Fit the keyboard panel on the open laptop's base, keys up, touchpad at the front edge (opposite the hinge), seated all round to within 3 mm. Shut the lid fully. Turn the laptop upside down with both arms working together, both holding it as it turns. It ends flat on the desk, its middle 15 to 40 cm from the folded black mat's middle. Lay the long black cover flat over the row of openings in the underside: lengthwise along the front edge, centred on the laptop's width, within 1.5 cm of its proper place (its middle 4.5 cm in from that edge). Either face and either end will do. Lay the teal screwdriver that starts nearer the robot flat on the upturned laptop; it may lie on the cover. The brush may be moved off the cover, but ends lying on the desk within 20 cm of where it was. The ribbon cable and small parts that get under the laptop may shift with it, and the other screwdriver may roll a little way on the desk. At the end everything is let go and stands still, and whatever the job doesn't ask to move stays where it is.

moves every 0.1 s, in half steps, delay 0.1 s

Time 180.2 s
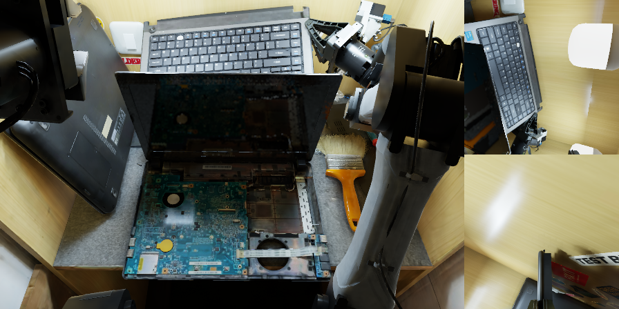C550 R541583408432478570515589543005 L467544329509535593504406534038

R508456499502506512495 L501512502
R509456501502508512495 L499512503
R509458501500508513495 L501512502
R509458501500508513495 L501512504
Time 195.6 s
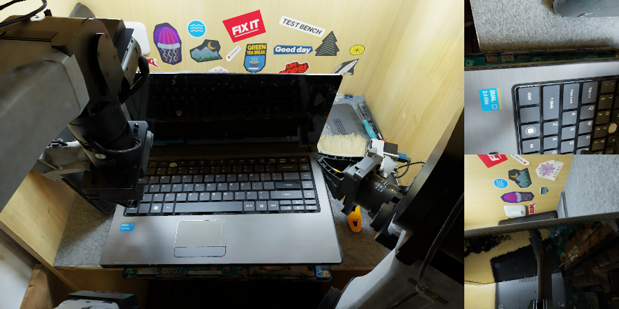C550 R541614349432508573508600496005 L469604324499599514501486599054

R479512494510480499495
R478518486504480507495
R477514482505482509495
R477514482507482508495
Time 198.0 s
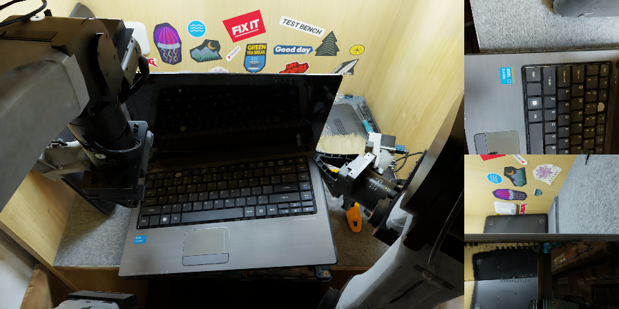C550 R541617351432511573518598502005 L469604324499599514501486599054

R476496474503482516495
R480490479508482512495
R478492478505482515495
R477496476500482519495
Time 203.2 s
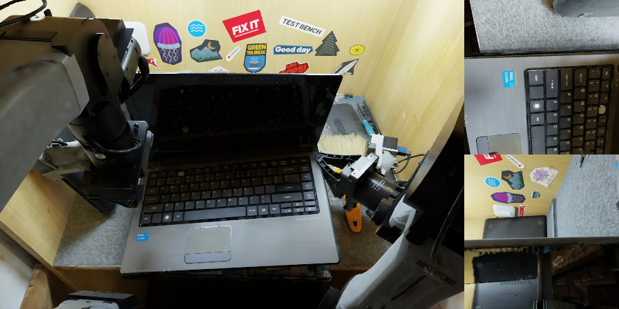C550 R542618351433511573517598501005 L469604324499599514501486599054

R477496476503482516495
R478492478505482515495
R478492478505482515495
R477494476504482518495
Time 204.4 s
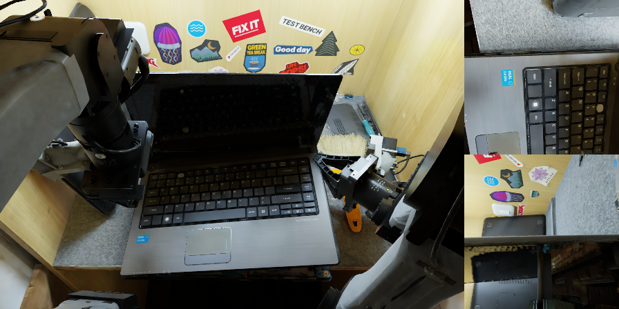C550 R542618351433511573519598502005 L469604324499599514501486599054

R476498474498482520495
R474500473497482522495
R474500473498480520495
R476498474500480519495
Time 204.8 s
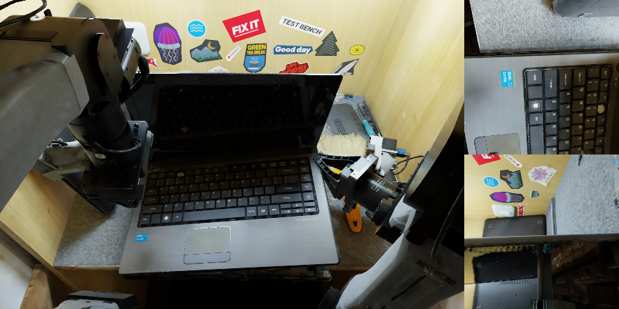C550 R542618351433511573518598501005 L469604324499599514501486599054

R476496474502482518495
R481486481511482513495
R478490480505482515495
R474500473495480523495
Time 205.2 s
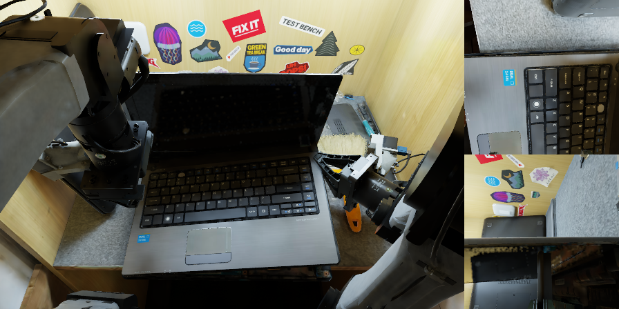C550 R542618351433511573519598503005 L469604324499599514501486599054

R474500473497480522495
R478492478505482515495
R478488480509482514495
R478492478505482515495
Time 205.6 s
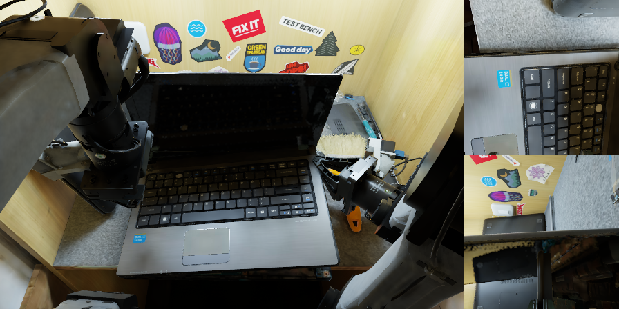C550 R542618351433511573518598501005 L469604324499599514501486599054

R476498474498482520495
R474502473497482522495
R477496476502482518495
R476498474500482519495
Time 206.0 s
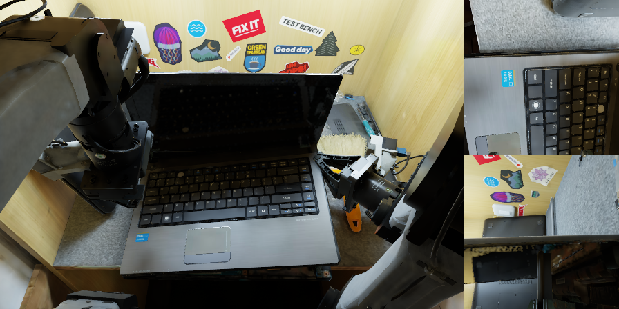C550 R542617351433511574519598503005 L469604324499599514501486599054

R473504471493480523495
R473504471495480523495
R477496476503480516495
R478490478509482514495
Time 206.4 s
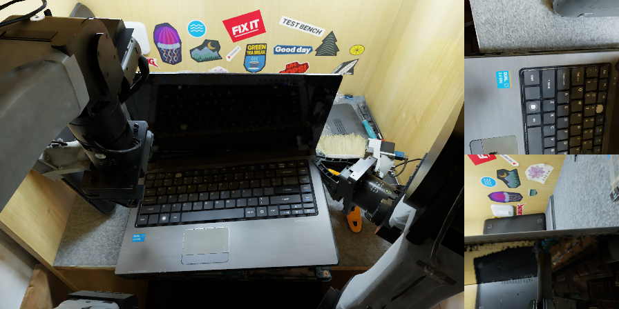C550 R542619350433512573515599498005 L469604324499599514501486599054

R478488480509482514495
R477494476502482518495
R473504471493480523495
R473504471495480523495
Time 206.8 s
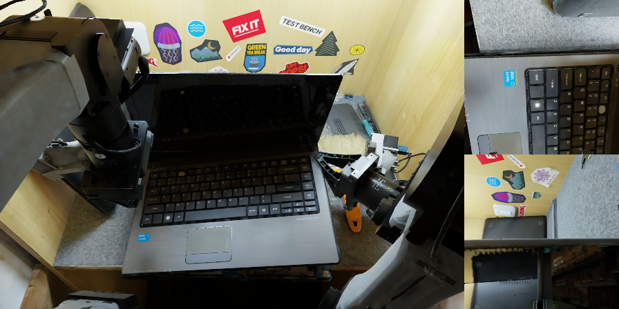C550 R542618351433511573518598502005 L469604324499599514501486599054

R478494478505482515495
R479488482510482511495
R478490478505482515495
R476496474498482520495
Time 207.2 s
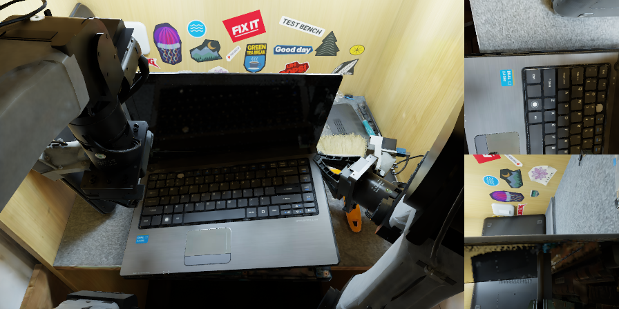C550 R542618351433511573519598502005 L469604324499599514501486599054

R477496476498482520495
R478490480505482515495
R481486481509482514495
R481488481507482515495
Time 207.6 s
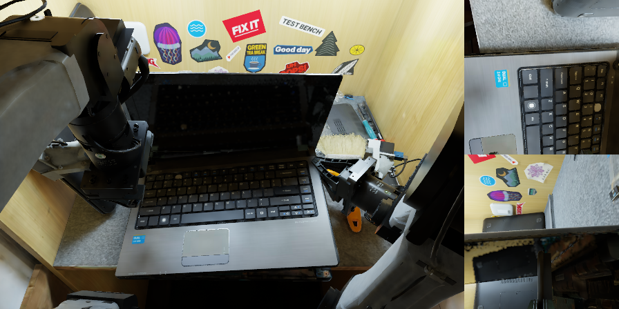C550 R542619350432512573517599500005 L469604324499599514501486599054

R478492478502482518495
R478494478502482518495
R478494478502482518495
R477494476500482519495
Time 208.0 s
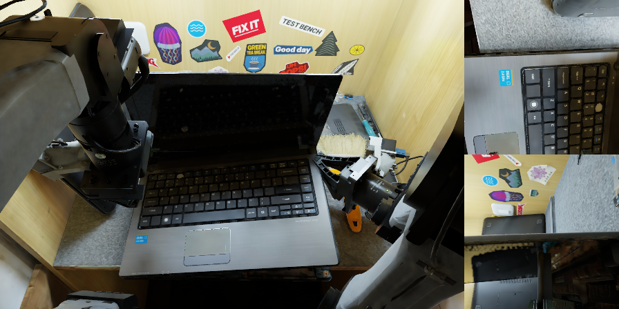C550 R542618351433511573518598502005 L469604324499599514501486599054

R477496476498482520495
R477494476500482519495
R480490479505482515495
R480488479507482515495
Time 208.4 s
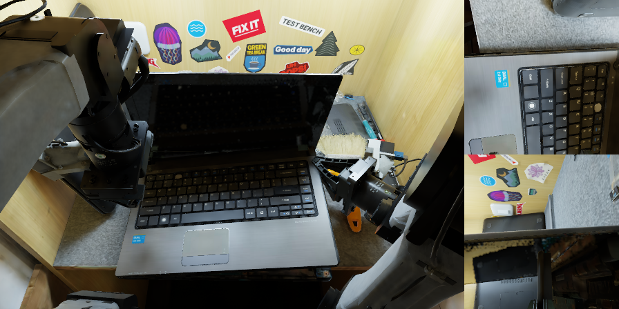C550 R542619350432512573516599499005 L469604324499599514501486599054

R481488481507482515495
R481488481507482515495
R480488479507482515495
R480490479505482515495
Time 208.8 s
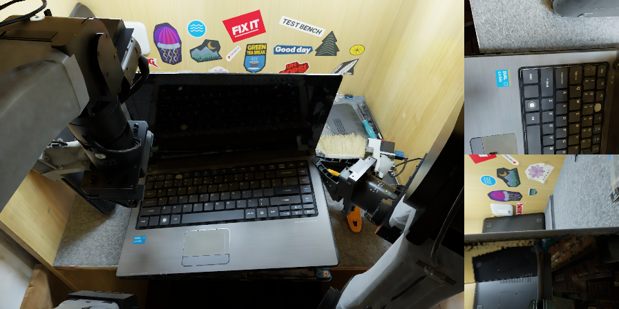C550 R542619350432512573516599499005 L469604324499599514501486599054

R478490480505482515495
R480486479509482514495 L496530499494500500478
R483482480510482511495 L491560499487500500478
R480484477506482513495 L488582489481500500490
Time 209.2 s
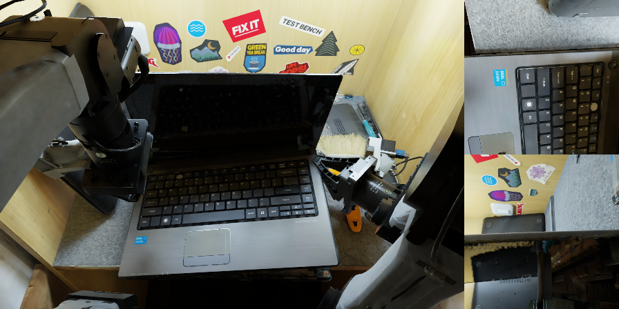C550 R542619351433512573518598501005 L468605325499599516501484599038

R480484479508482512495 L489596480475500500477
R486478484513484508495 L489596480476500498477
R486480484511484509495 L491586480478500497489
R483484482508484512495 L490582476478500499490
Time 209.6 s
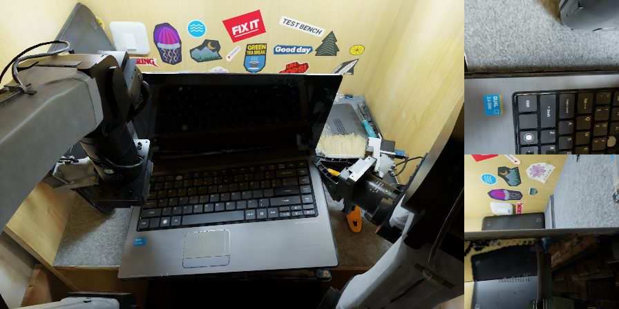C550 R542619350432512573518598501005 L466618326499600508500492600010

R485484482508484512495 L492578477480502498490
R485486482506484513495 L494574477483502499500
R483488482506484513495 L498566475485502499500
R487494487511484502495 L499550473487500498500
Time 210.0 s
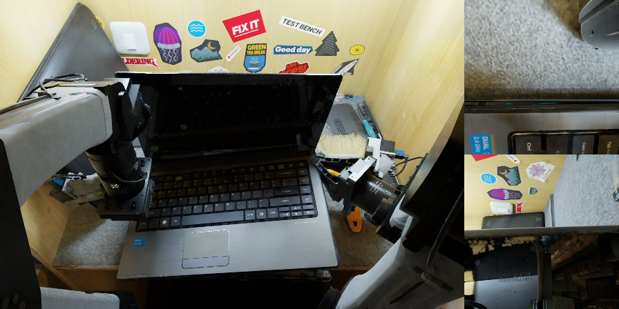C550 R541619350432512573518598500005 L465629325500600502500498600000

R490504491513486494495 L498540469487500498500
R480516486516490484514 L499534466485500499500
R472530480515494476500 L498536463483500499500
R473538482511500469506 L499530465485500501500
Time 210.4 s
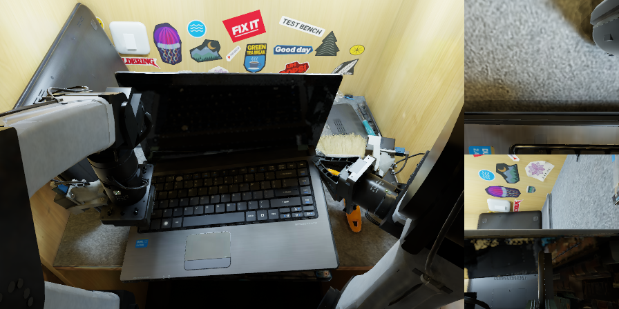C550 R542620350433515573523597502013 L466632325501600502500498600000

R473534488512498462500 L496530463484500501500
R475526494514496459511 L498530463484500501500
R474528492510496461512 L498528463484500501500
R475530487504496463514 L497528461484500501500
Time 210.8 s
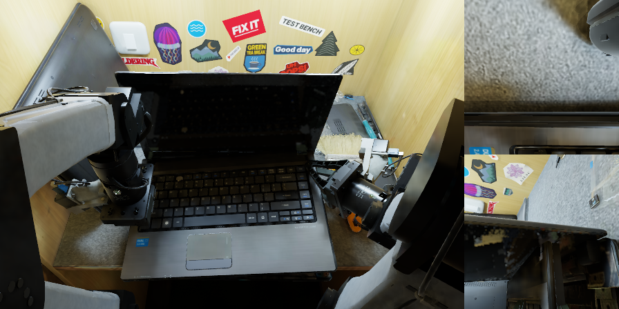C550 R540624350441526576542591502024 L466632325501600502500498600000

R476532485501496466508 L497528461484500501500
R480530486499494471510 L497530461484500501500
R482528485497494473507 L495530461484500501500
R498528482496498482500 L495530461484500501500
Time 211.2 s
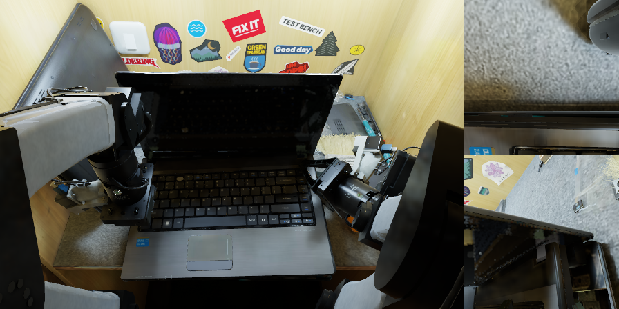C550 R540627351450538578558581498039 L466632326501600503500497600000

R513528481496502489500 L495530461482500502500
R517528482496502493500 L495530461482500502500
R515524482497502492500 L495530461482500502500
R511510488499500490500 L494526464484500503500
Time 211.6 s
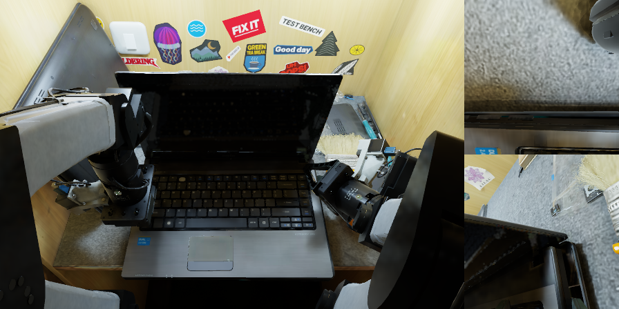C550 R544629350458544580563577491041 L466633325501600501500499600000

R510500492500500487500 L495522468486500503500
R501468502502496480500 L494486483495500504500
R495440510504492473500 L496452499505500503500
R486406515507490464505 L504408507516500503518
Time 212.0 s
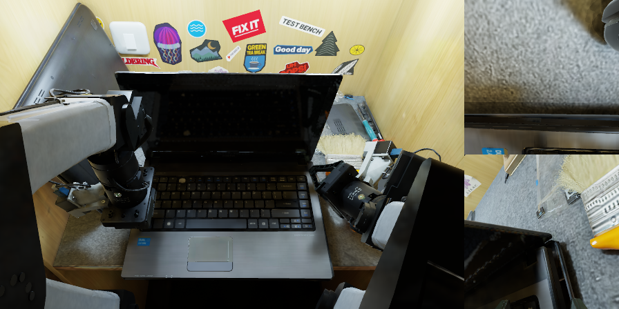C550 R546628349465549580566573483041 L466632323501600499500501600000

R478394516505492460505 L515376514524498502518
R485430511504494469500 L515388506522498503521
R498470511504496480500 L511416502518496502510
R502506506497494491500 L506448498510496503505
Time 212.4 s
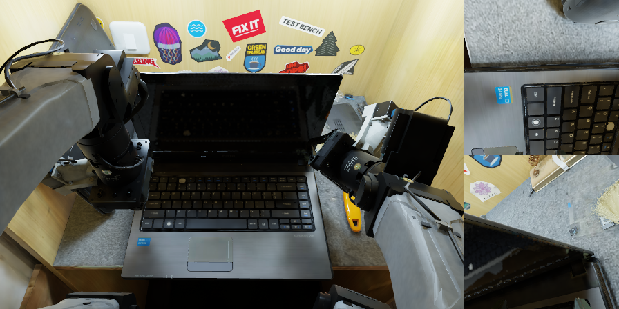C550 R544612350473552581577562486045 L468614325502599511501489599024

R494514502496490495500 L503460497506496504510
R491508503497488499500 L501464497504498505510
R488508502497486499500 L501464497506498504505
R486508503499486498500 L499468498505498503500
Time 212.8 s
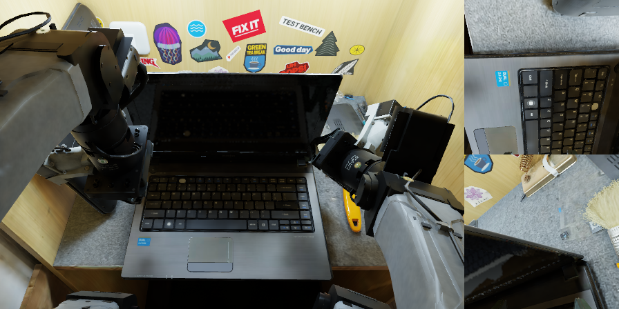C550 R545612350477554581578560482045 L469607325501599515501485599036

R486506503499486498500 L499474496
R486506503499486498500 L501478496
R486512503498484501500 L499492496
R485516501497484503500 L497502497497498505500
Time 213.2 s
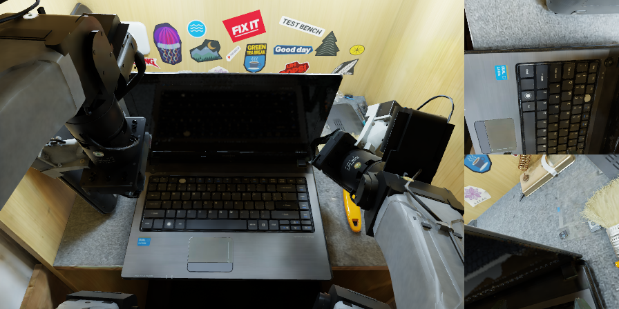C550 R545612350477554581578560482045 L469603325501599517500483599036

R485522499495484504500 L494510496495500504500
R483522499497484503500 L496510493493500504500
R483518499497484503500 L496510493493498504500
R482518498497484503500 L496510493493498504500
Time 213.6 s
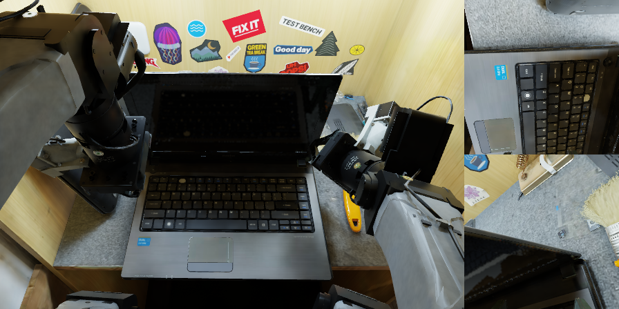C550 R545613350477555580578560482045 L469603325501599517500483599036

R482520498497484503500 L496510493495498504500
R482518498497484503500 L496510493495498504500
R482520498497484503500 L496510493495498504500
R482520498497484503500 L496510493495498504500
R482520498497484503500 L496510493495498504500
R482520498497484503500 L496510493495498504500
R482520498497484503500 L497510492494500502500
R484514495497486503500 L499510492494500502500
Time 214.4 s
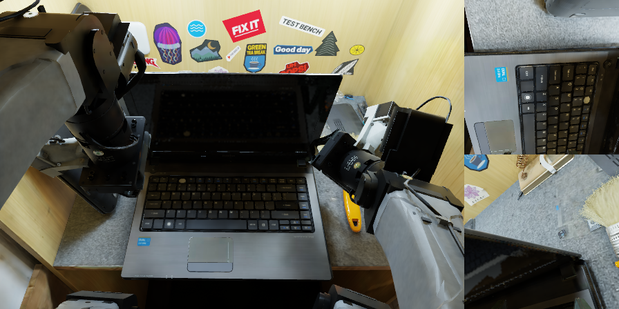C550 R545614351476555580578560482045 L468603325500599517500483599036

R486508496499488503500 L499510492
R490506497501492502500 L499508492
R492506496 L500508494
R494506496 L500508494
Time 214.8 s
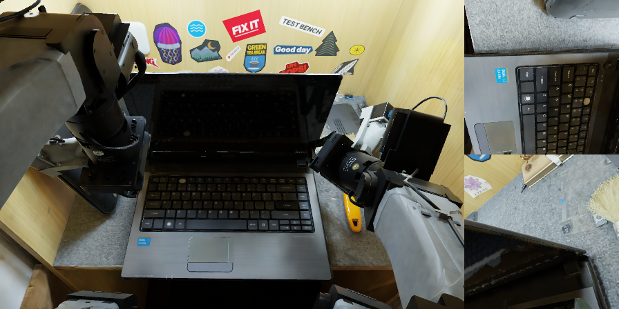C550 R544615351472555579578561485045 L468603325499599517500483599036

R494506496 L500508494
R494506496 L500508494
R495506497 L500508494
R495506497 L502508493
R495506497 L500506494
R496506495 L500506494
R494506496 L500506494
R497506497 L500506494
R497506497 L500506494
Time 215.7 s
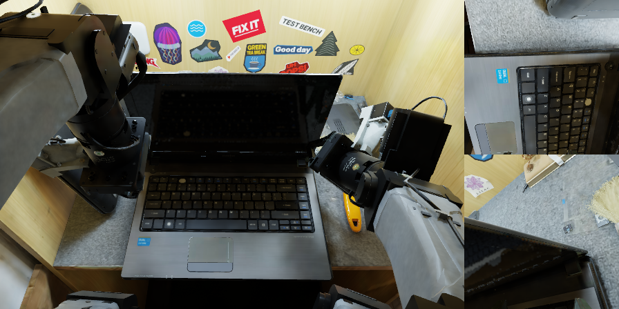C550 R543614350472555579578561486045 L468604325499599516500484599036

R497506497 L500506494
R497506497 L501504496
R497506497
R497506497
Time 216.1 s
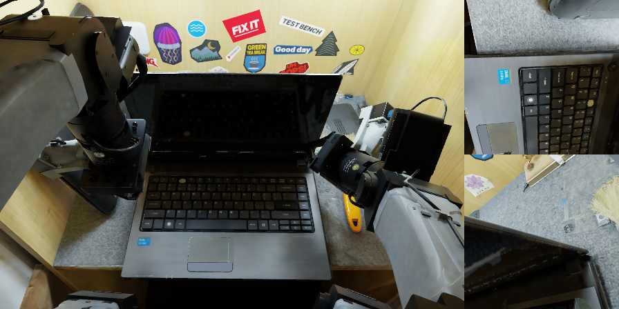C550 R543615350471555579578561486045 L468604325499599515500485599036

R499504498
hold
hold
hold
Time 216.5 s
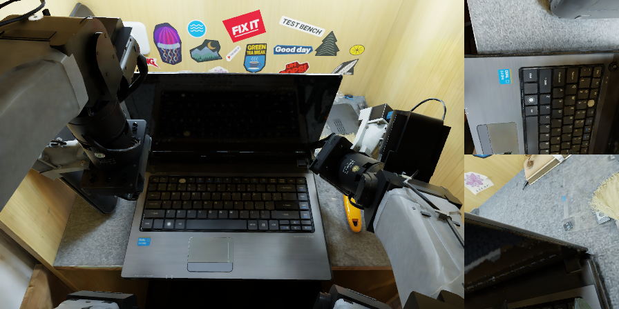C550 R543615350471555578578561486045 L468604325499599515500485599036

hold
R509502501494496494500 L511516515508502499490
R520502502488494489500 L523530530515504499490
R529496505487490481500 L531542547523506499476
R539478514493486473500 L533544552527506499480
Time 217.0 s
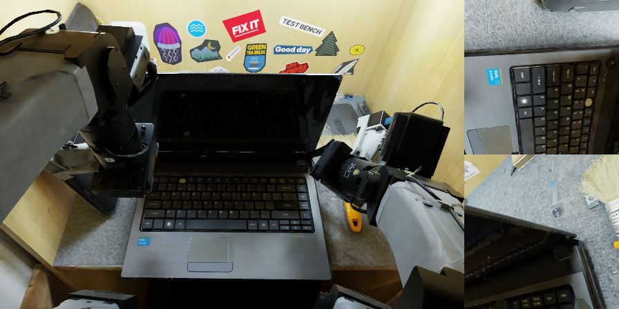C550 R544619348470562573578560482045 L471608328500598519503481598021

R539478514492484469500 L531544553525506500492
R541482514491484467500 L530546551525506498494
R542486511491484467500 L531548553523506499495
R544488511491484467500 L532554550521508499500
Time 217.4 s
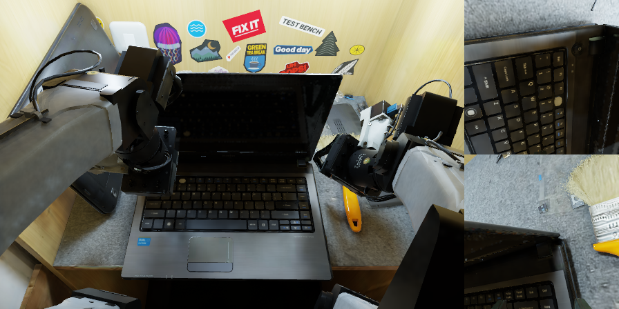C550 R548619348470571564585551484045 L477617338502593536507464593000

R534486512495488474500 L521536531513506500500
R535486511495488472500 L522534533515508501500
R536488507490488472500 L527534548523510501500
R541490507488486470500 L533544552525512500500
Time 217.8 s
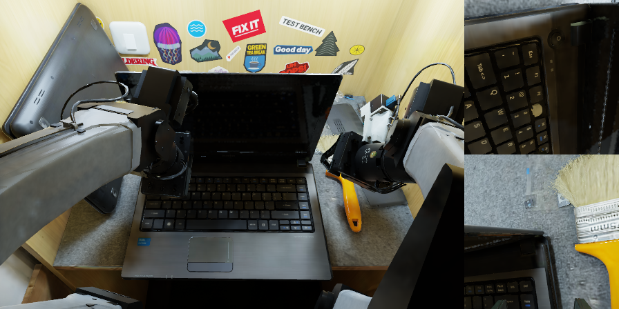C550 R552619347472578557590541488045 L482624346505588547511453588000

R549492509484484465500 L517552530513510502500
R553494507481480462500 L503554516504506505500
R557494506478476459500 L495548504497504505500
R557494506477474457500 L494542500496504506500
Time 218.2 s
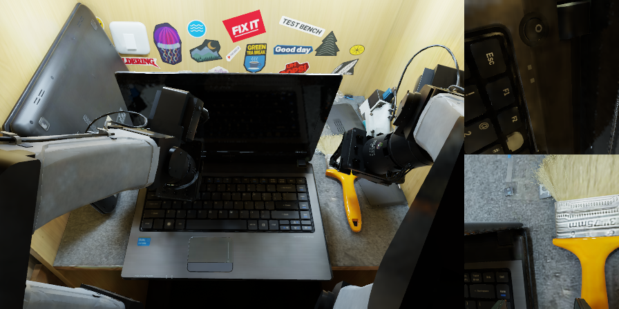C550 R557620347477587544595529492045 L485632351507584554513446583000

R556494509476472455500 L489544487489504506500
R553494507476472455500 L487550475484504508500
R545494508480476460500 L488550470484504508500
R539494508484480465500 L488546472485504507500
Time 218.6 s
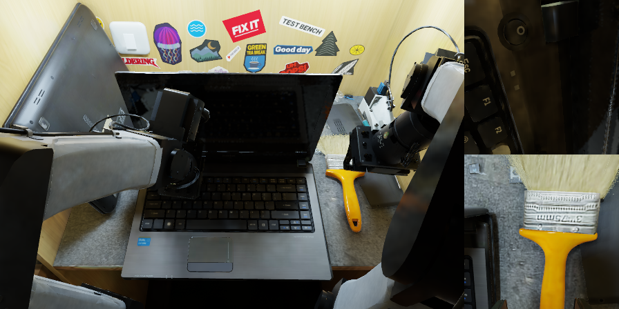C550 R564621346487595529599513502045 L485633353508583556513444582000

R528492507490486476500 L488544472485504507500
R519490506494492483500 L488544472483504506500
R513488508498496488500 L490516478489504504500
R510486509499498490500 L493486485495504504500
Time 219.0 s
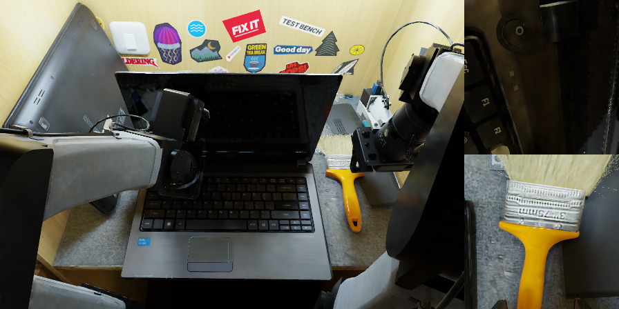C550 R567621346494597523600504509045 L485633353508582556513443581000

R508486510499498492500 L498462494501504502500
R508486510500498494500 L502434506510504499500
R505488509500498494500 L508416504523514507500
R505488509500498494500 L511400496534524514500
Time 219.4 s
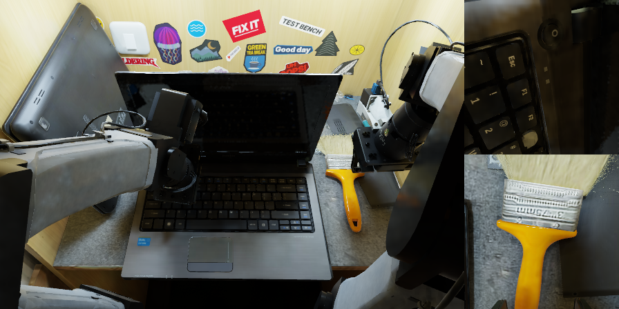C550 R567621346495597523600503509045 L484631348506585552515448584000

R505488509500500494500 L513390496536528519500
R505486509500500494500 L510392499533528523500
R505486509500500494500 L510396505530526521500
R505488509500500494500 L511382509529528522500
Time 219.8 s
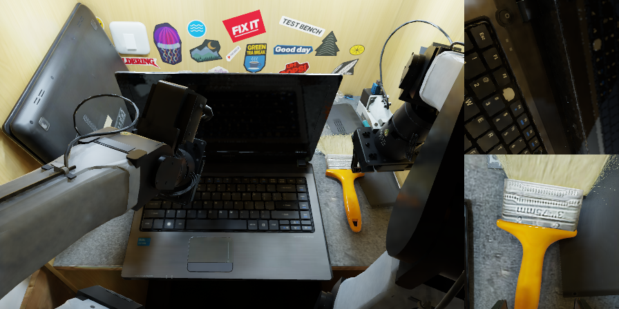C550 R567621346495597522599503509045 L486620345507579561528440575000

R506486511502500493500 L511376502527530523500
R506486511502498493500 L510388503524528521500
R506486511502498493500 L511388501522530522500
R506486511500500494500 L509388497518532523500
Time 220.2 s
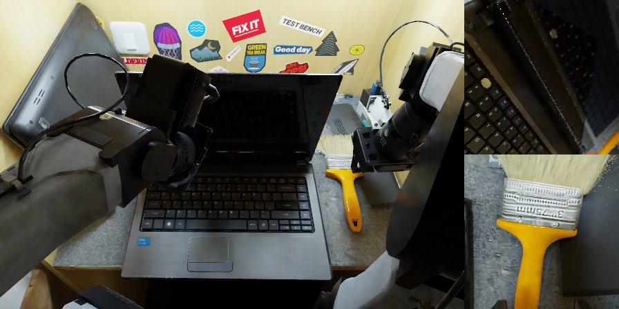C550 R567621346495597522599503509045 L487605343508575566546438564000

R506486511 L510392499520530521500
R506486511502500493500 L511402501518528517500
R505488509500500494500 L510416499515526518500
R505488509 L511418501511524520500
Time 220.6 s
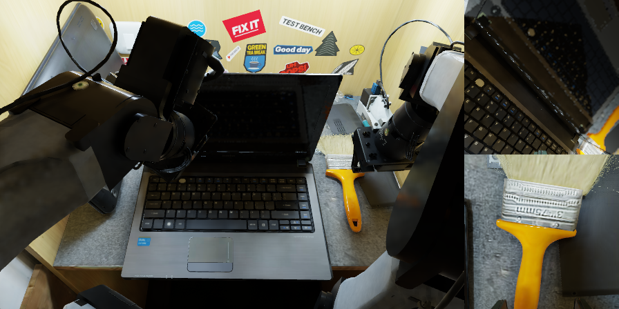C550 R567621346495597522600503510045 L488593341510574567561442555000

R505488509 L511420502510524518500
R505488509 L506410519513526519500
R505488509 L502400531515526520500
R505490509 L502394537517528520500
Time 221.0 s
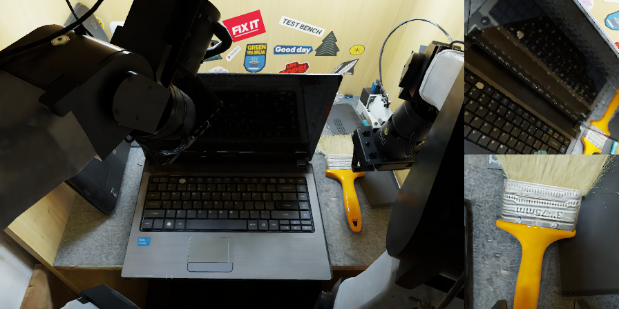C550 R568621346496597522599502510045 L489583341510574567572448547000

R504494505 L500414544513528519500
L501434548506528519500
L506448549502528518500
L508450548499530517500
